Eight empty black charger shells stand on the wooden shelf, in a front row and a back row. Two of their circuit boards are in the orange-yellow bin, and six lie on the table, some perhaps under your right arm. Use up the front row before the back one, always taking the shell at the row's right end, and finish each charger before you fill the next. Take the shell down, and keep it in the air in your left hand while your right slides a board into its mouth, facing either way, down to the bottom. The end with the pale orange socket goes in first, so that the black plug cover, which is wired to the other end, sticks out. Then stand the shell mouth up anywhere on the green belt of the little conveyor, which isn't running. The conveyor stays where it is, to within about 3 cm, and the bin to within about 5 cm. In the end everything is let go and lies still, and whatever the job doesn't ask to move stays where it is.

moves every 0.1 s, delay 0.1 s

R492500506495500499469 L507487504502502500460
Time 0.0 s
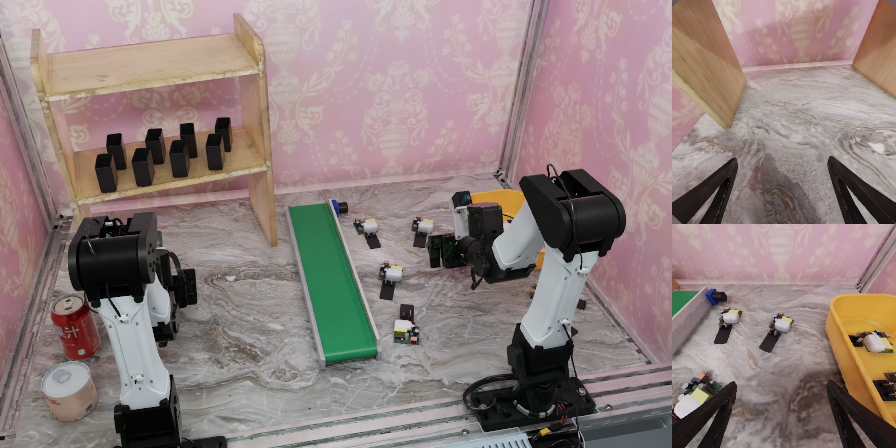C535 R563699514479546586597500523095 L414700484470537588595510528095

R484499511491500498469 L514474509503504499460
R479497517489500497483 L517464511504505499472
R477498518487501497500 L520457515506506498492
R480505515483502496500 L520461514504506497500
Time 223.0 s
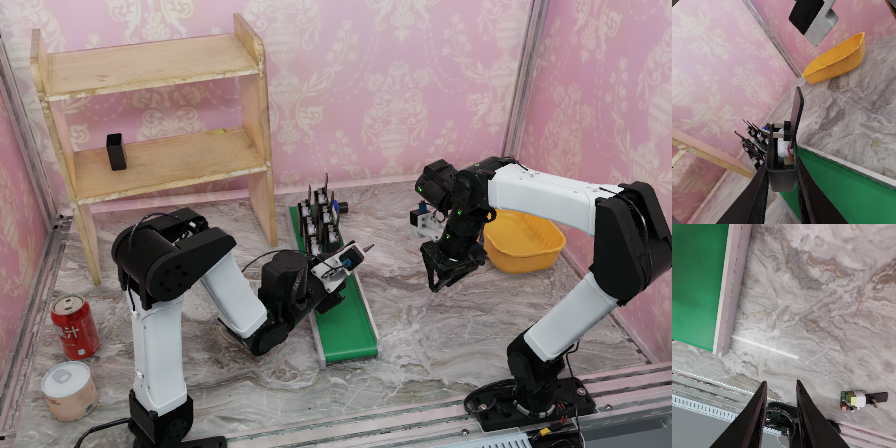C535 R554687463486598514586505550031 L506680477545509589568561459028

R543513485500493495500 L495504515491474480500
R543515485500493495500 L493507515491474481500
R543515484499492496500 L491512514490474482500
R543515484499491496500 L490516513490475483500
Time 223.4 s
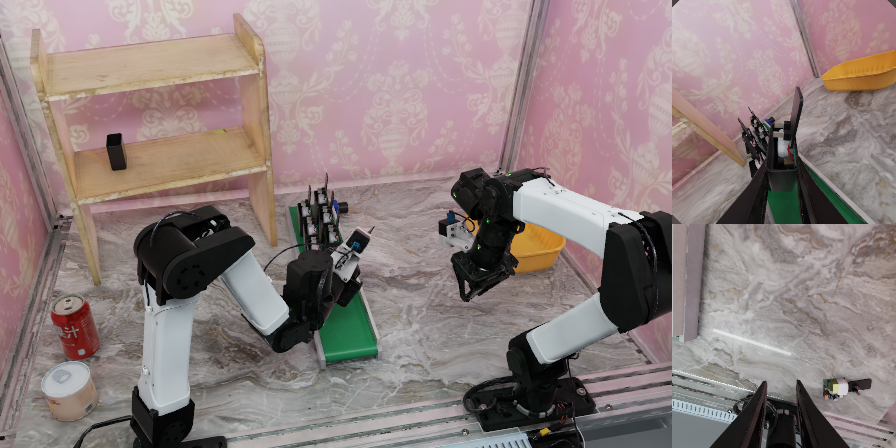C535 R568690460490598515587501550031 L509679481528508596586542471028

R542515483499491496500 L488518512490475483500
R539515482499489496500 L487519511490476483500
R536515482499489496500 L486520510489476484500
R534515484499488497500 L486521509489476484500
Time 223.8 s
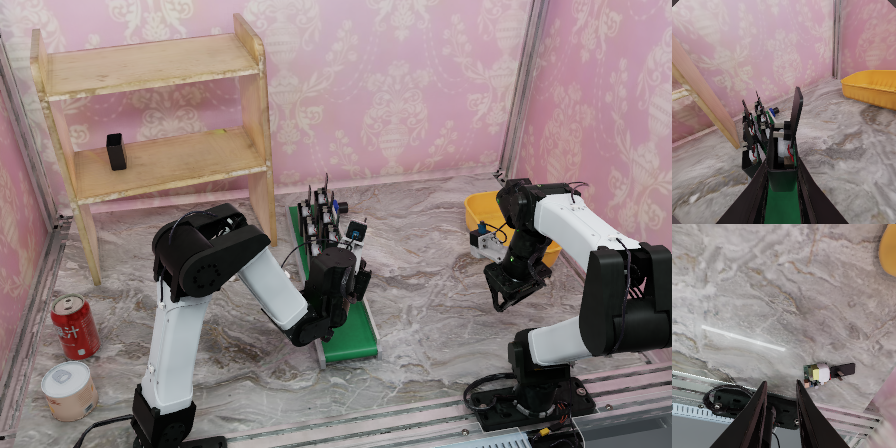C535 R583693457495599515587497549031 L508682485511512599597521486028

R529514485498488498500 L486522509489476485500
R525513487499488498500 L486524507489476485500
R518511489499488499500 L486526507491481491500
R514511491500489500500 L485527506493486497500
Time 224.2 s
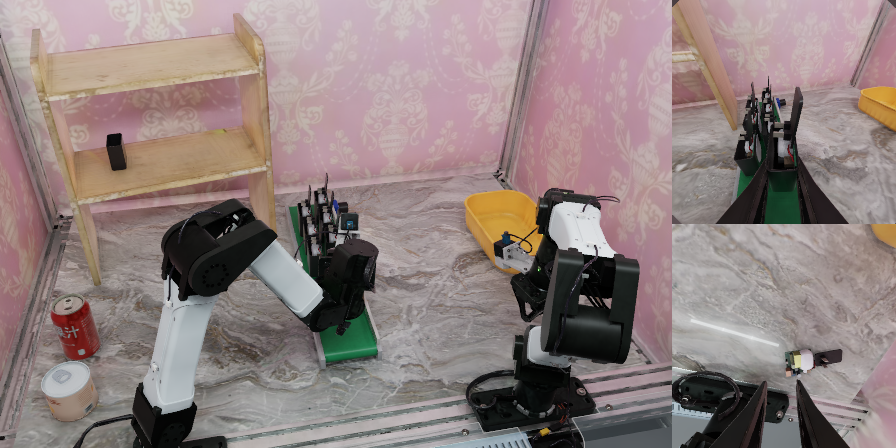C535 R594696454498599513586495552031 L508684489497520598600500503028

R510509493500490501500 L485527505495490502500
R508509494501492501500 L487523505497493504500
R505508495501493501500 L488517506498494504500
R504508496500494502500 L489512506499494504500
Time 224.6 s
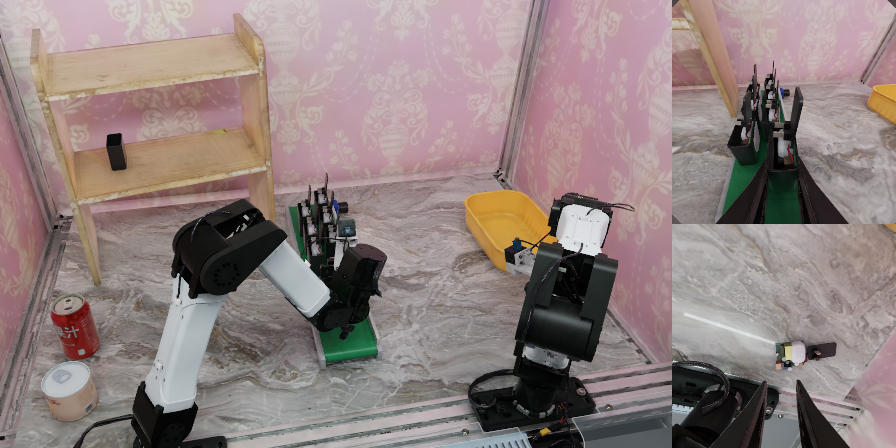C535 R598697452498599514584494555031 L507691489494524597600499507028

R500507497500494502500 L491507505500495503500
R500508498500495502500 L492508504500496503500
R500509499501496502500 L491509503500496503500
R501510500501497502500 L491512503500496504500
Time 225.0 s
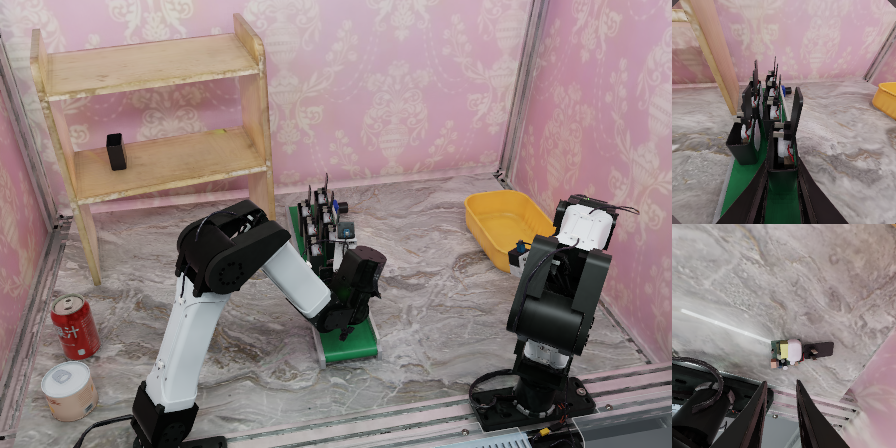C535 R600697453498599514582493557031 L507692490493524597600499507028

R500511502500497502500 L491514502500496504500
R498509502501497502500 L491512501500496504500
R497508500 L491509501500496504500
R496506499 L490506501500496504500
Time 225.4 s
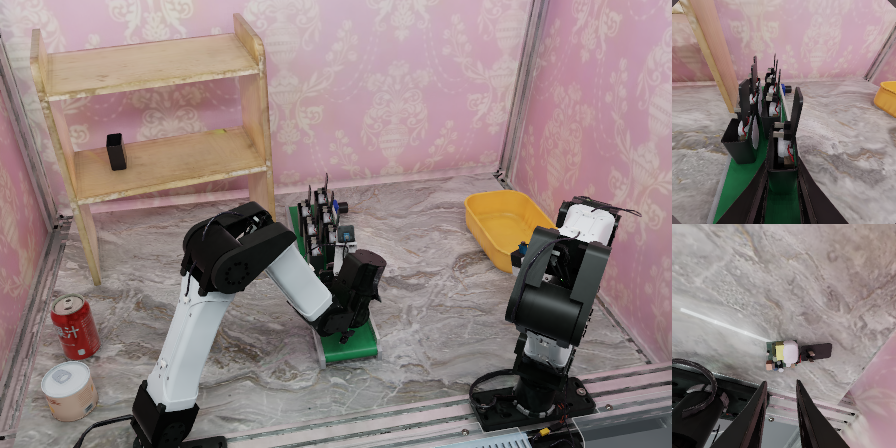C535 R601699454497599513582495558031 L507694491493523597600498507028

R495505498 L490506500499496505500
R495505498 L490507500499496505500
R495505497 L490507500499496505500
R496504497 L490507500499496505500
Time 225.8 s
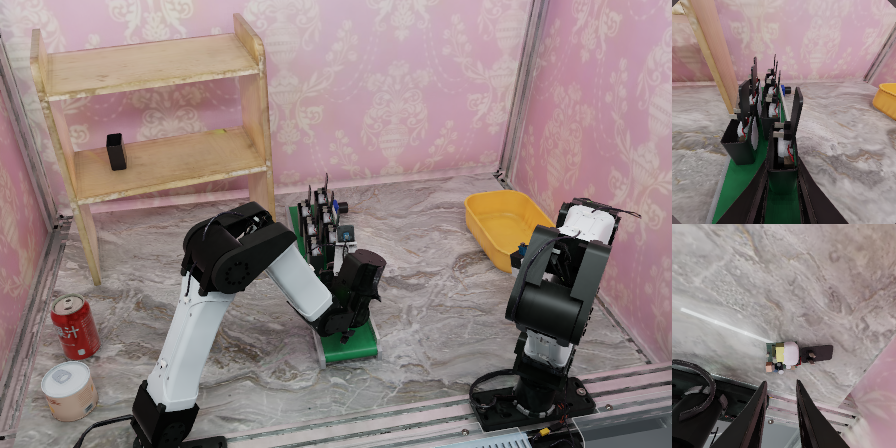C535 R601700453496599513581495558031 L507694491492523597600498509028

R497502499 L491506500499497505500
L493504499499498504500
L496503499499499503500
L498503498
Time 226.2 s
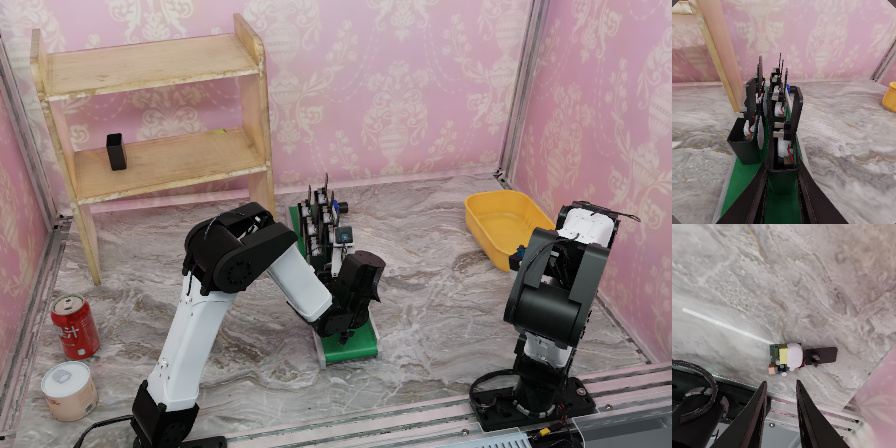C535 R600700453495599514581496559031 L505695491489523597599500511028

L499503499
L500502499
L500502499
L500502499
L500502499
L500502499
L500502499
L500502499
L500502499
L500502499
L500502499
L500502499
L500502499
hold
R501500500499500500529 L500502499499500501519
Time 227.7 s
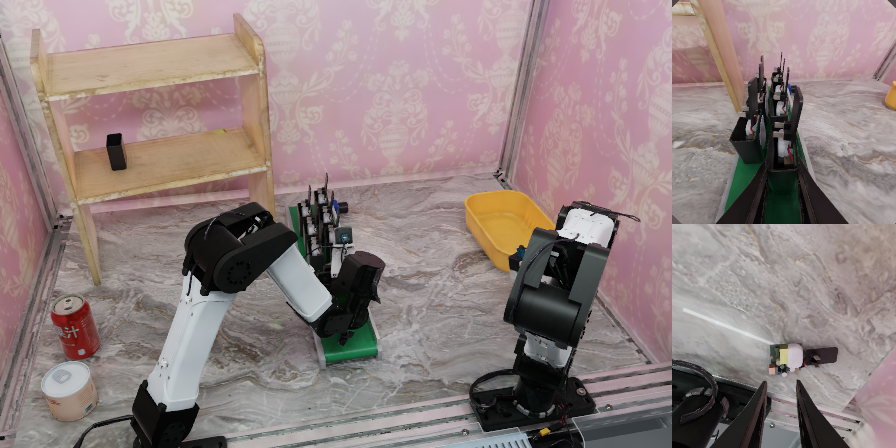C535 R600700453495599514581496559031 L505695491489523597599501511028

R501500500499500500529 L500502499499500501519
R501500500500500500516 L501500500500500500513
L503495502
L503494502502500497500
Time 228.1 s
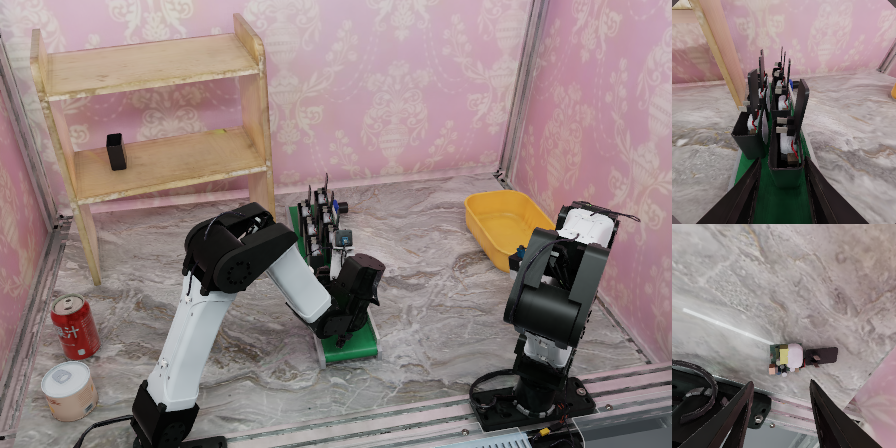C535 R600700453495599514581496559060 L504697490488525596599504511046

L503494502502500497500
R500507502 L503494502502500497500
R501515504500499500500 L503495502502500497500
R501519504 L502487491502500497500
R502519505500499499500 L502481479
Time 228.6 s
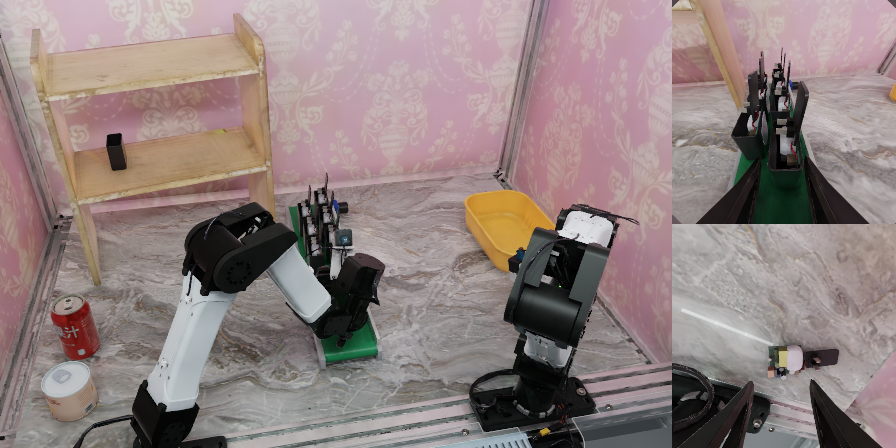C535 R600704453495599513581496559060 L504696490488525596599503511046

R502515506 L490474475
R502513506 L479468476502498498500
R503510505 L465469489502496498500
R502510504 L458476498501496499500
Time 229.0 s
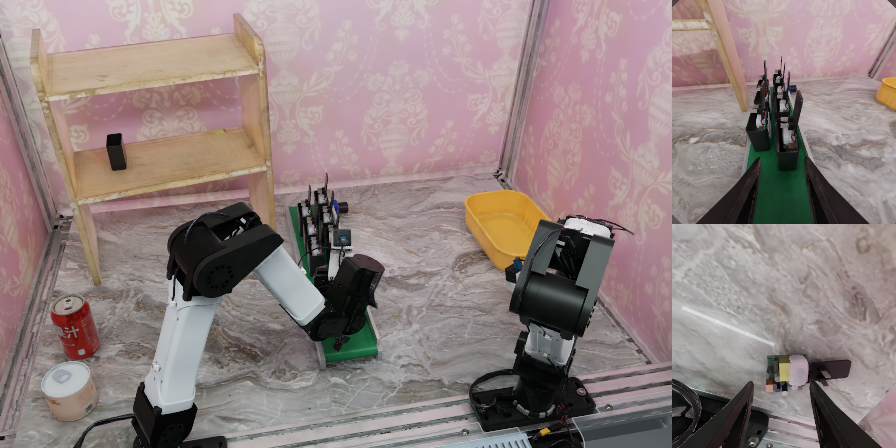C535 R600709454495599513580497560060 L502689483490523597600501510046

R502509503 L454482503500496501500
R501509502 L456484504
R501509501 L461482504500500501500
R501509501 L463481504
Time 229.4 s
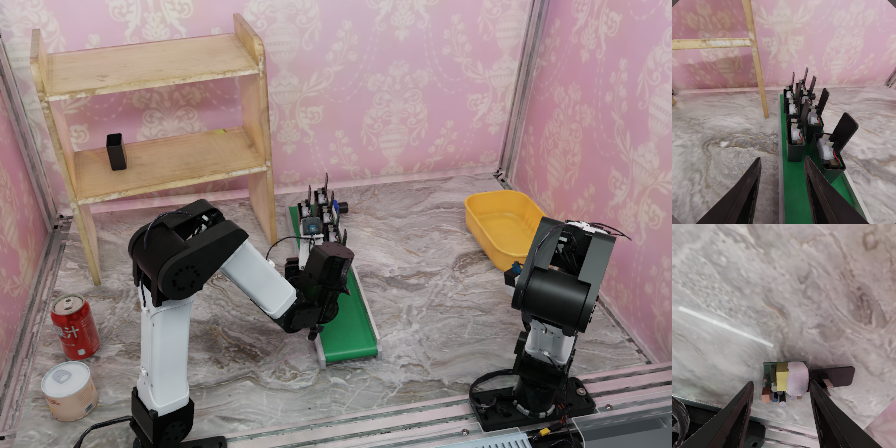C535 R600711454495599513580496560060 L486684485484522596599502516046

R501507501 L464480504501502500500
R501504501 L464481504501502499500
R501502501 L465481504
L465482504500503500500
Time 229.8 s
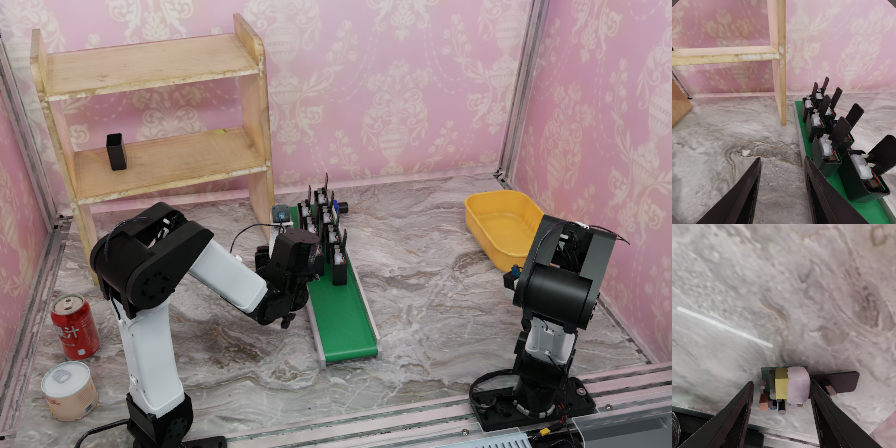C535 R601713455495599514580495560060 L473678486481521596598501519046

L466483504500503500500
R500502499 L466485503499503501500
L467487502499503502500
L467488502498504502500
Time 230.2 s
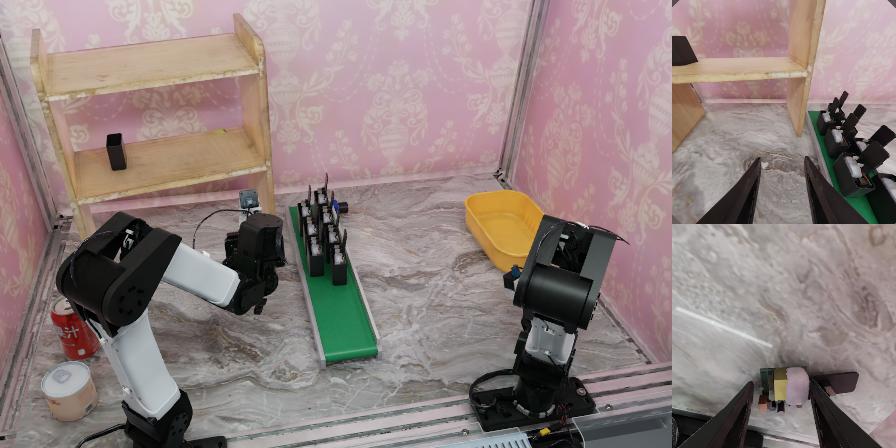C535 R601713455496599514580495560060 L459672488479520596598500522046

L467489502498504502500
L467489502498504501500
L468490502498504501500
L469490502498505501500
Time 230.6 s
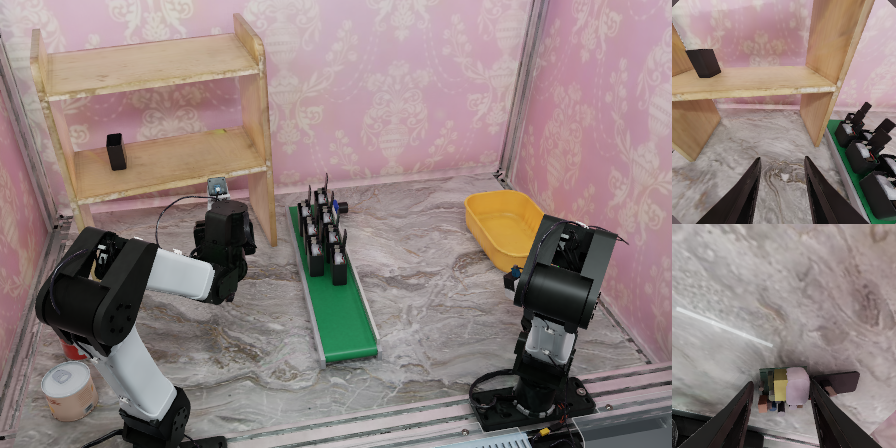C535 R601713455496599513580495559060 L445667490475519595597500525046

L470489502498505501500
L470486503499505501500
L471482504500505501500
L472478506501506500500
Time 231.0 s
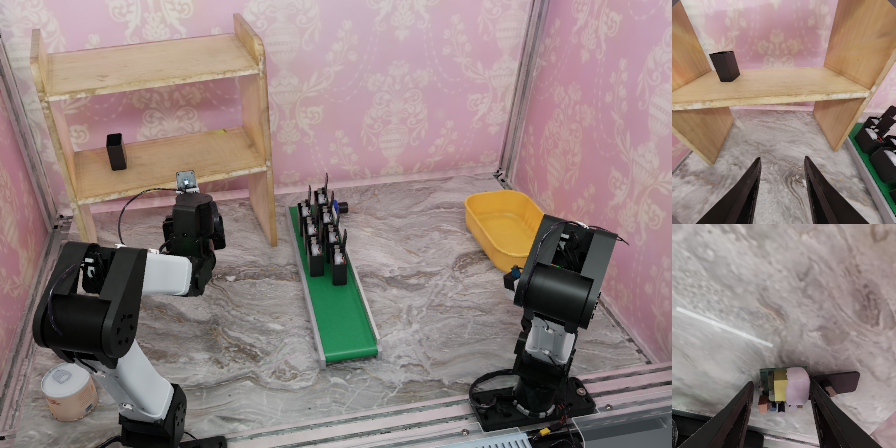C535 R601713455496599513580495559060 L432665491473522594596502527046

L472475506502506500500
L472474506503506500500
L473475505503506500500
L473475505502505500500
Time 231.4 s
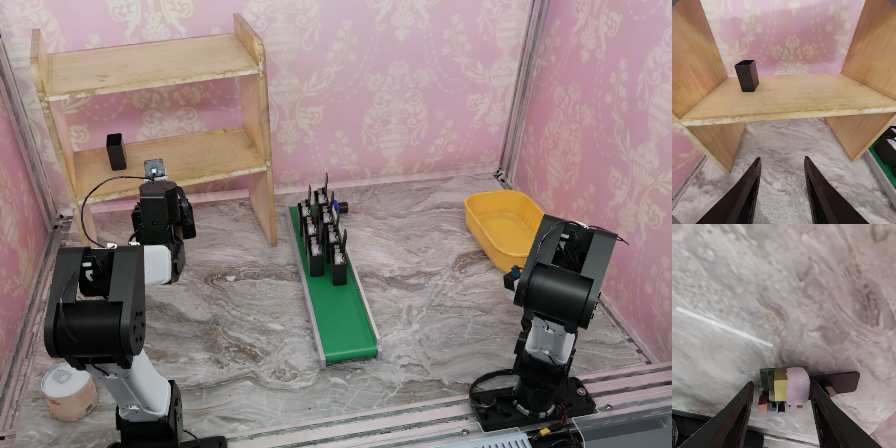C535 R601713455496599513580495559060 L418660492472521594596501529046

L473476506502505500500
L472477508502505500500
L472482512501505500500
L473485516500505500500
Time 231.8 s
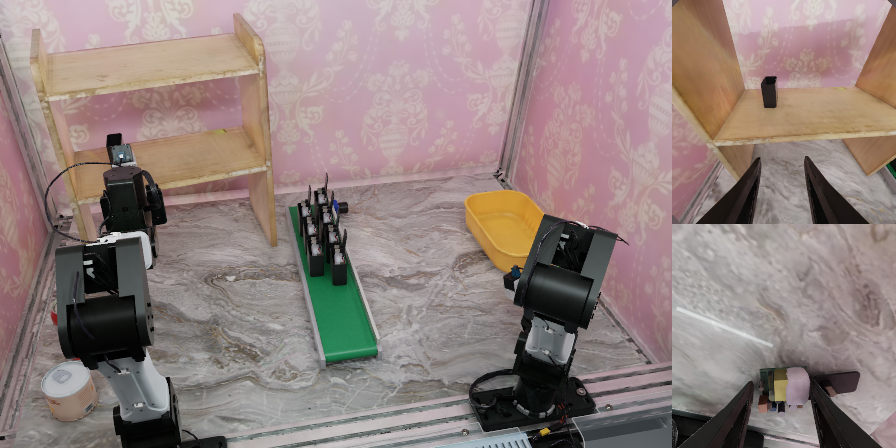C535 R601713455496599513580495559060 L406653494470519594595500530046

L479486522500506501500
L484487526501505501500
L491490526501505501500
L494492525502504500500
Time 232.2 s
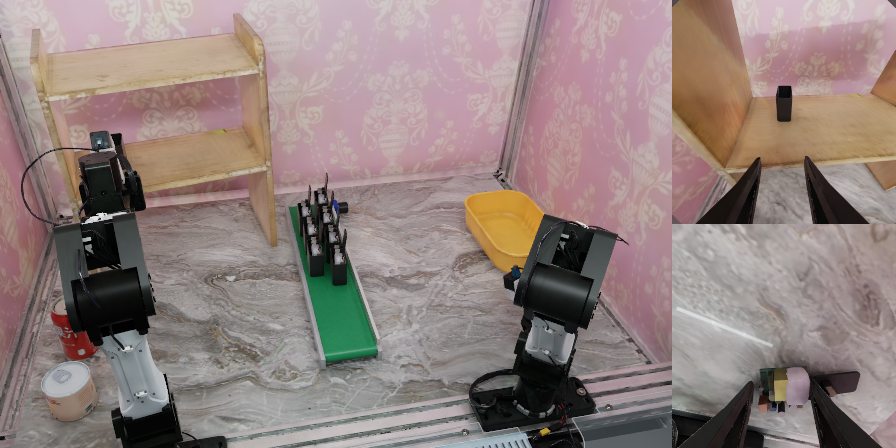C535 R601713455496599513580495559060 L398652502472520594596500529046

L496491521502503501500
L497490519503503501500
L498488515503503501500
L499487514503502501500
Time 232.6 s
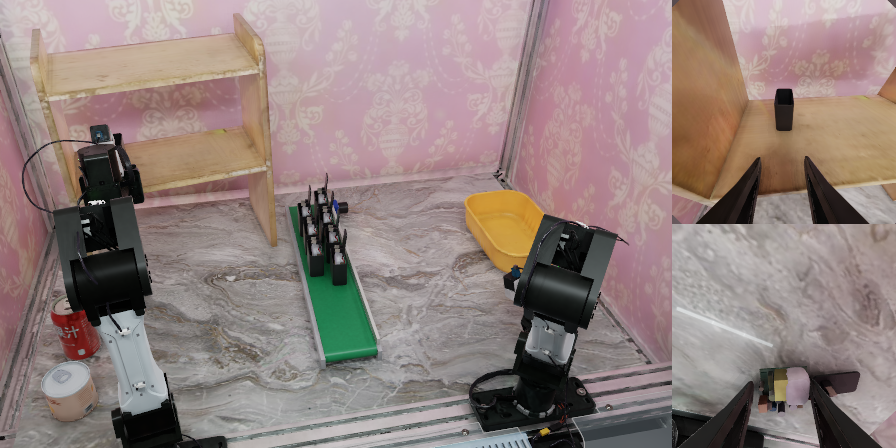C535 R601713455496599513580495559060 L396653508472521594596500529046

L500487512503502501500
L500489511503502501500
L500491510502502501500
L500492510502502501500
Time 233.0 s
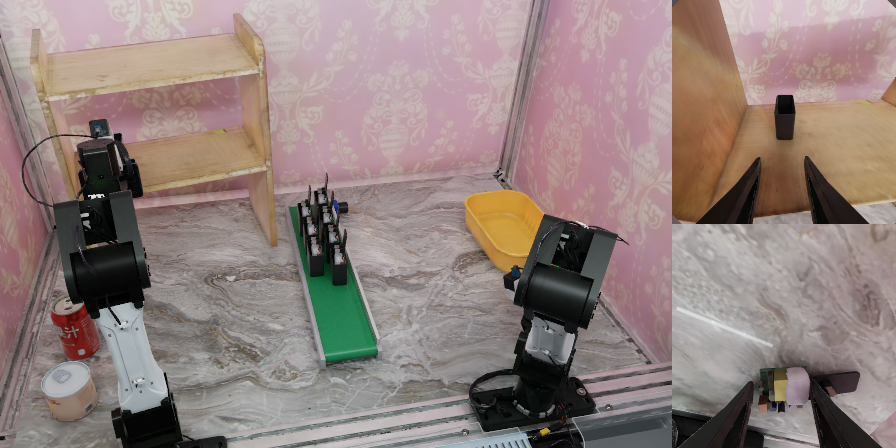C535 R601713455496599513580495559060 L395652511472520594596500529046

L500491511503502501500
L500491510503502501500
L501491508503502501500
L501489505503502501500
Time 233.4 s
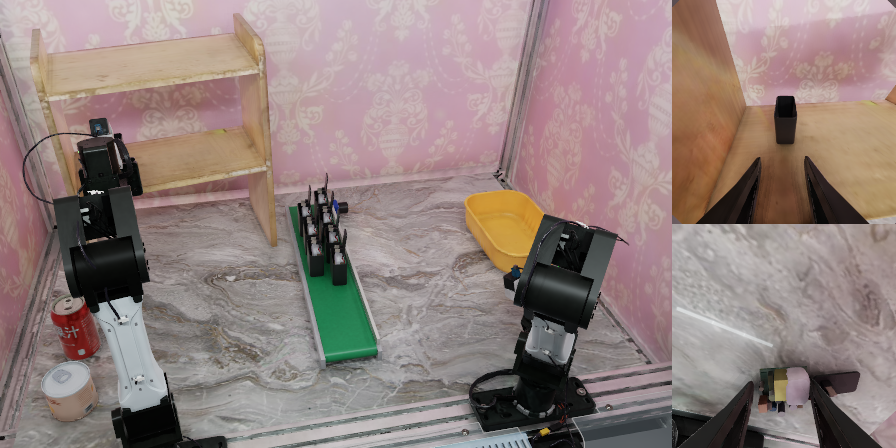C535 R601713455496599513580495559060 L394653513472521594596500529046

L502488503503502501500
L502487503503502501500
L503488503503502501500
L502489503503502501500
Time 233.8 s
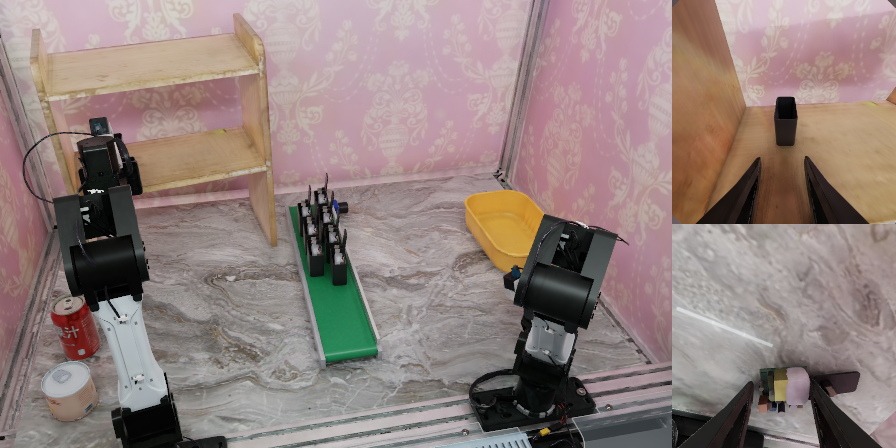C535 R601713455496599513580495559060 L394652513472520594596500529046

L502492502502502501500
L502495501
L502496501
L502497501
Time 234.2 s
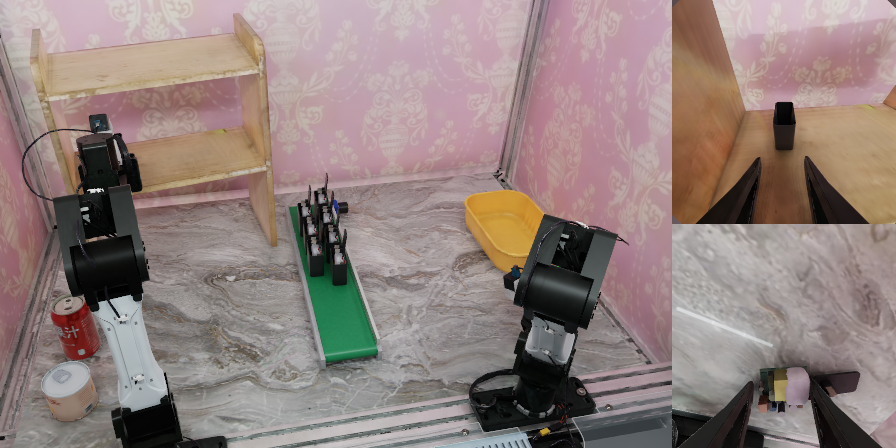C535 R601713455496599513580495559060 L394650514473519594596500527046

L501497500
hold
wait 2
R500499500500499500494 L498500507500500500510
R500500500500500500494 L496500515500500500510
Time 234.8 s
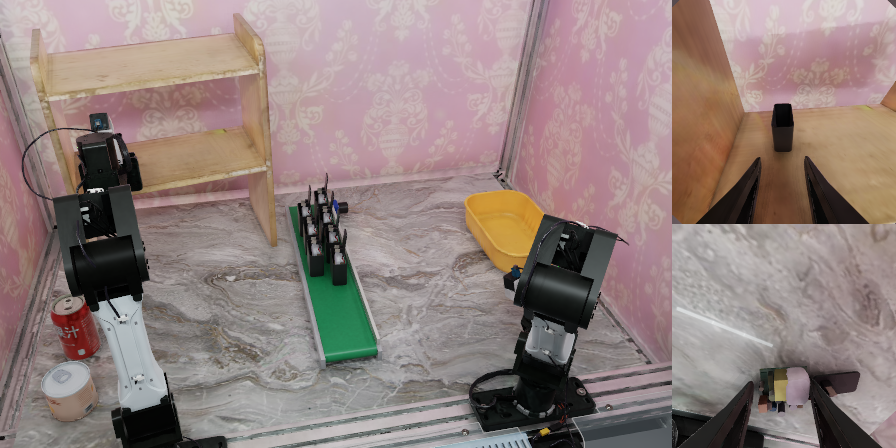C535 R601713455496599513580495559058 L394650514474518595596501527050

R500500500500500500488 L495501519500500500506
R500500500500500500488 L495506519
R500500499500500501488 L497508515
R499500499500500501488 L498507513
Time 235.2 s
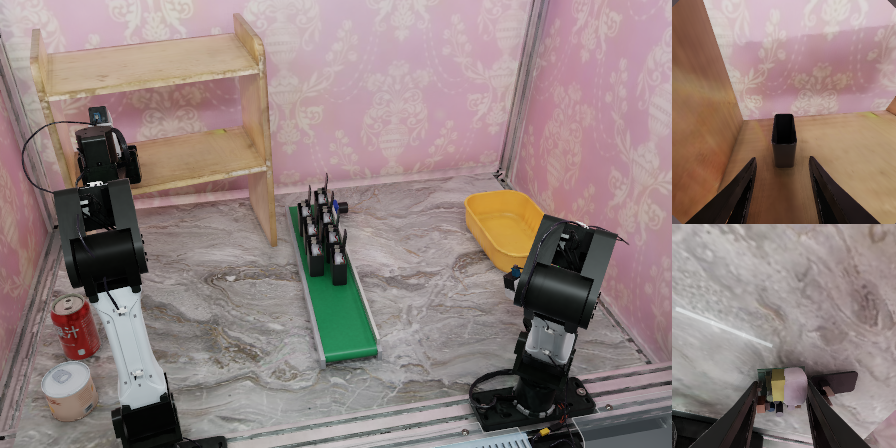C535 R601713455496599514580495559049 L392649520474517595596501527055

R499500499500499501494 L499505511
R499500499500499501494 L499506510
R499500499500499501494 L498507510
R499500499500500501504 L498508509
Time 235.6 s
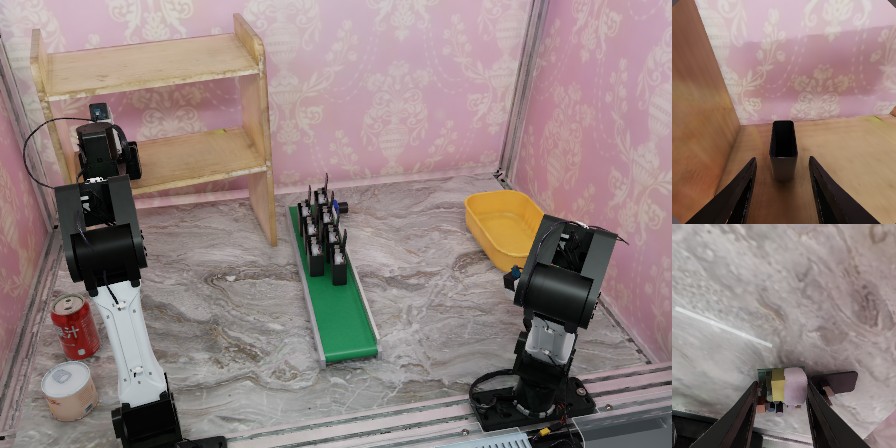C535 R601713455496599514580495560049 L391648523474516595597501526055

L498509509
L499508509
R490492506500507500500 L499508507
R481485513500514500500 L500509504
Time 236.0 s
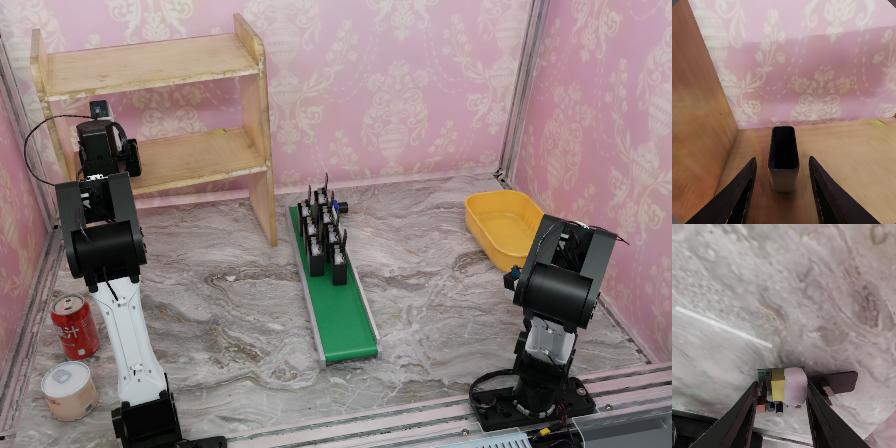C535 R600713455496599514580495560049 L391648526474515595597501526055

R473484520500521500500 L500510502497500498500
R476485526501530499500 L500511501497500498500
R478490529502535498500 L500511501497500498500
R478493530502538497500 L500511501497500498500
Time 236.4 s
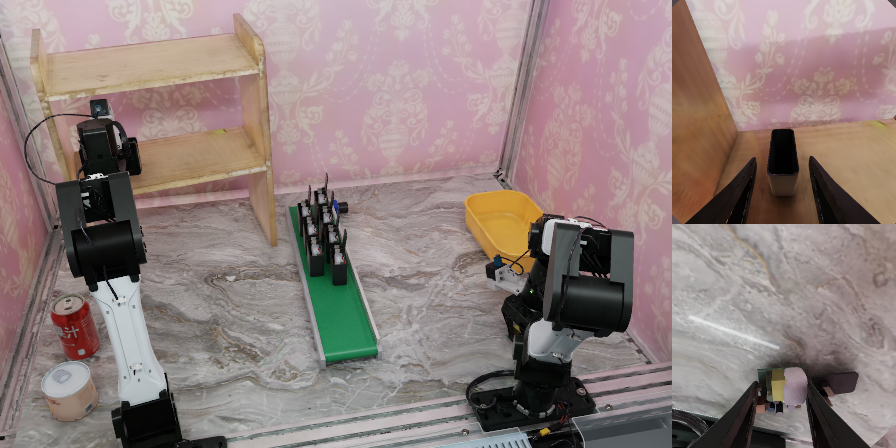C535 R587711459495600509588500547049 L391648526474516595597501526055

R478493534504539497500 L500510501497500498500
R478492539506540496500 L500507500
R478492541508538497500 L500503500
R478492540508536497500
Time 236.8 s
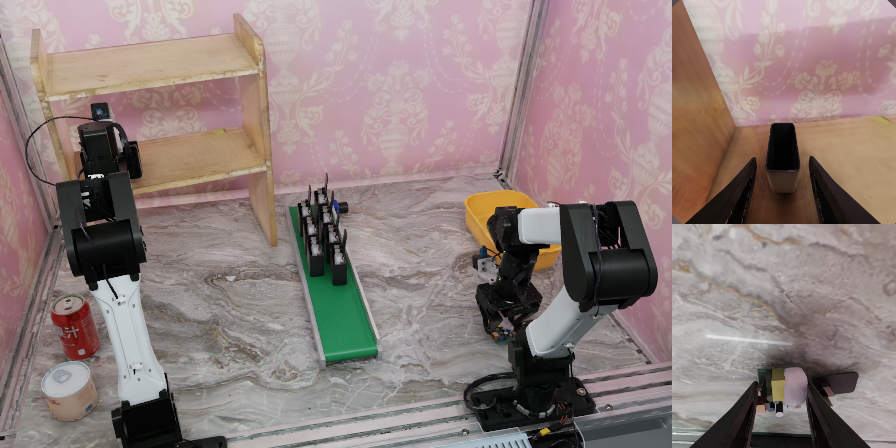C535 R579711464499600506597499524049 L391651526474519595597501526055

R481492537509532497500
R483492534509529497500
R487493530509525497500
R489494528508521497500
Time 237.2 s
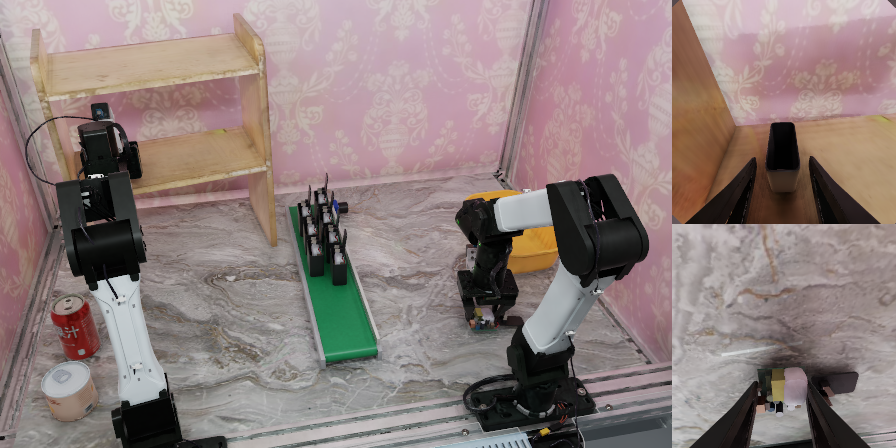C535 R572711470503600506600497500049 L391651526475519595597500526055

R491496525508518497500
R492497524508515498500
R493498522508512498500
R494498522508510498500
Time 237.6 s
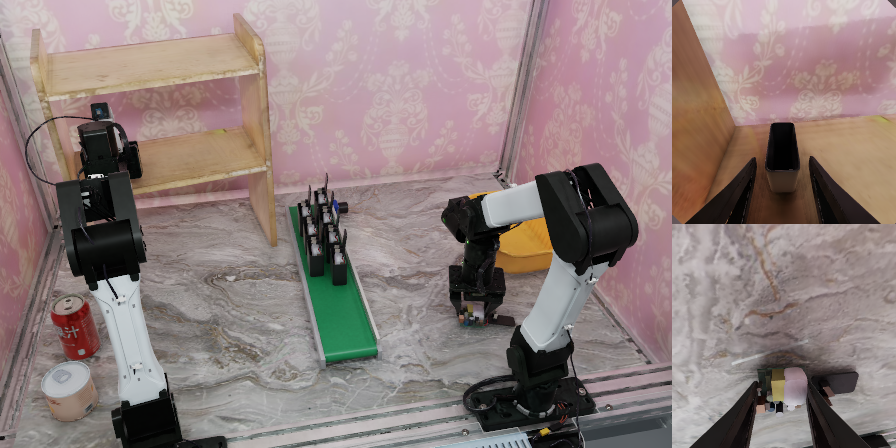C535 R569712473504600506599497486049 L391650526475519595597500526055

R494498522508509497500
R495498522508508497500
R495499521508507498500
R494500521508507499500
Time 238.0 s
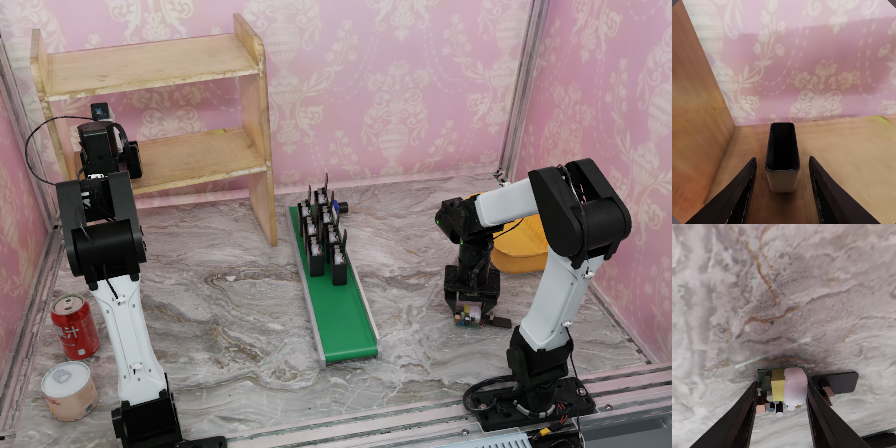C535 R568713473506600505598495481049 L391650526475519595597500526055

R494500521508505499500
R494500521508504499500
R495500521508503499500
R495500521509503500500
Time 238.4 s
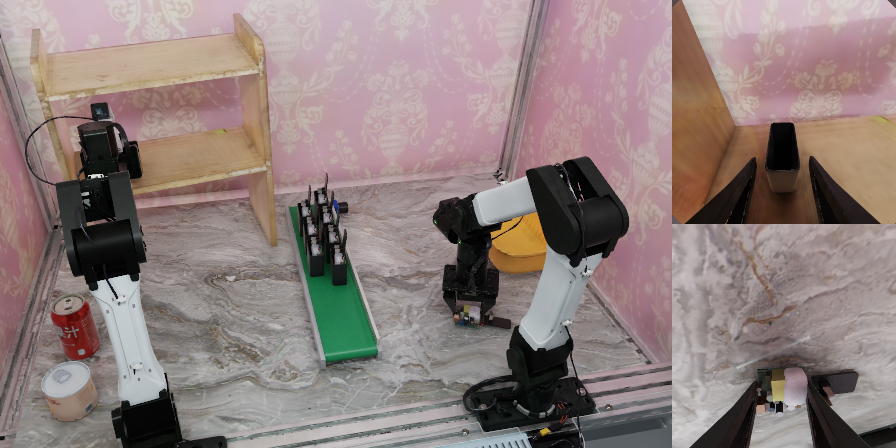C535 R568713473507600504597494478049 L391650526475519595597500526055

R495500521509502500500
R495500521509502500500
R495500521509502500500
R495500521509502500500
R497500511504501500514
R499500500500500500509
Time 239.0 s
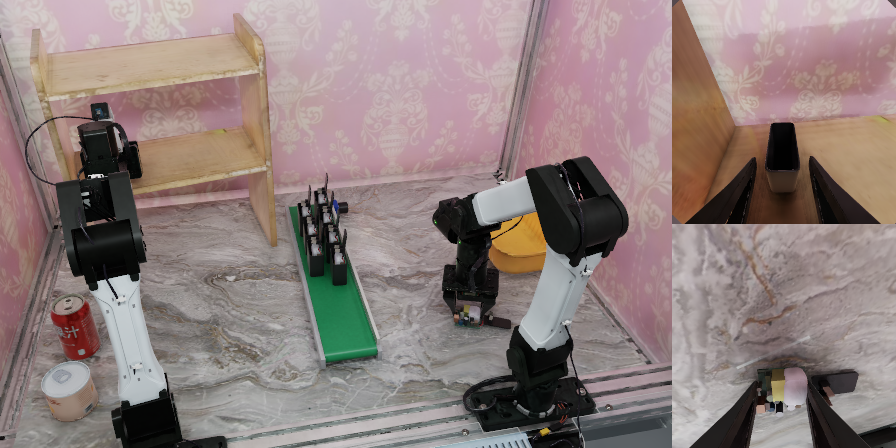C535 R568713474507600504597494478057 L391650526475519595597500526055

R500500500500500500505
hold
R501499502
R501499503
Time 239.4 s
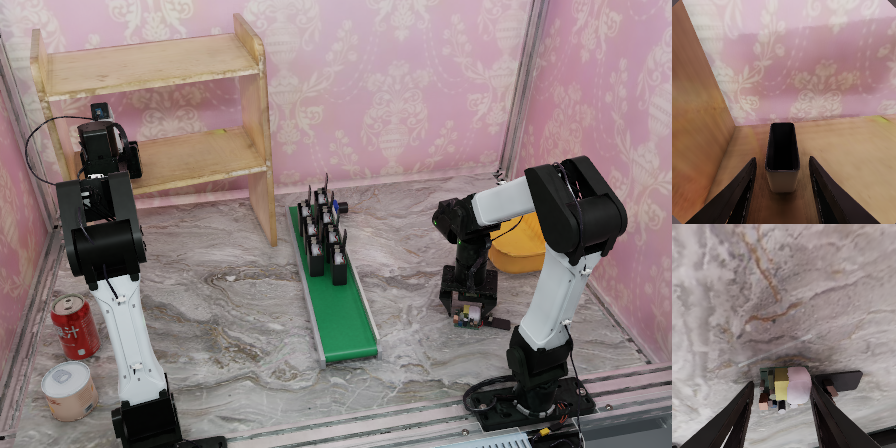C535 R567713473505600503597495478059 L391650526475519595597500526055

R502483503503498498500
R502468503503495499500
R502467504505487500500
R501474506507480501500
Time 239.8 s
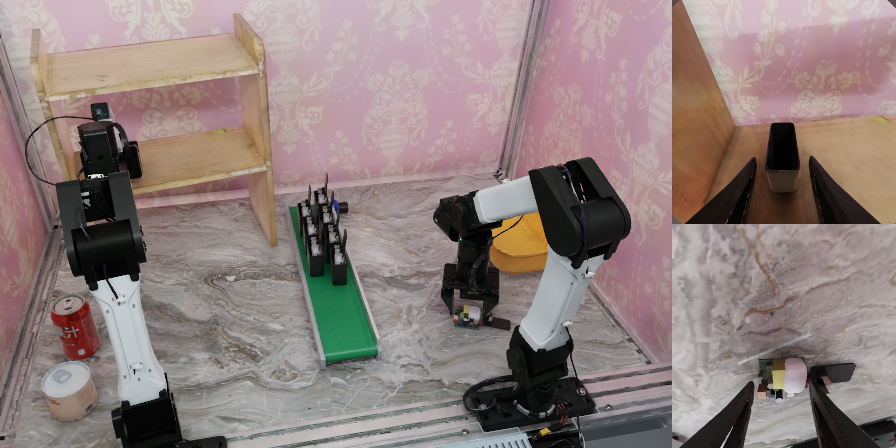C535 R567708473505600505598496482059 L391650526475519595597500526055

R502486503505475501500
R503492502504473502500
R503495501504472503500
R502495501505470503500
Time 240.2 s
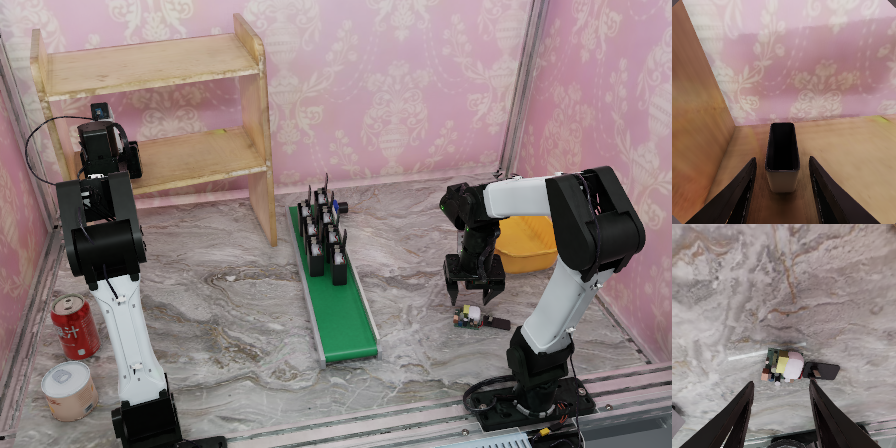C535 R568704473501600508600499505059 L391650526475519595597500526055

R499494503506469504500
R498494504507469504500
R499494505507469505500
R498494505507469505500
